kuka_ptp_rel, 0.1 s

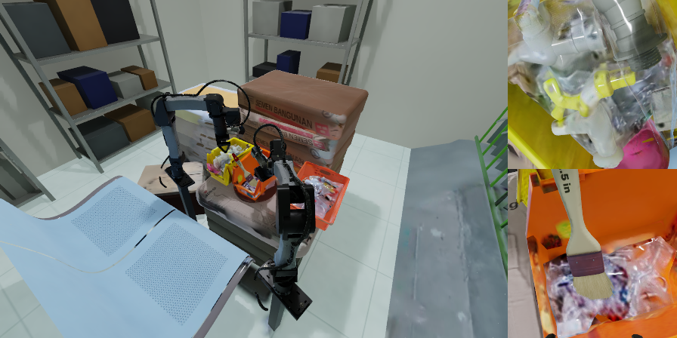R joints 51 89 72 -33 -22 -29, 217 -41 185, 10 70 -71, 100 -7 7, 42. L joints -45 90 92 -89 -9 -16, 213 224 201, 14 8 -99, -48 -87 -14, 88. Camera -290 -566 841, 50 56 -66, 74 -67 0

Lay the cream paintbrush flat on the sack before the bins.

R: PTP_REL {A1 0.44, A2 1.17, A3 0.84, A4 0.44, A5 -0.49, A6 -0.76}
L: PTP_REL {A1 0.01, A2 0.02, A3 -0.03, A4 0.05, A5 0.00, A6 0.02}
L: GRIP(87.2)
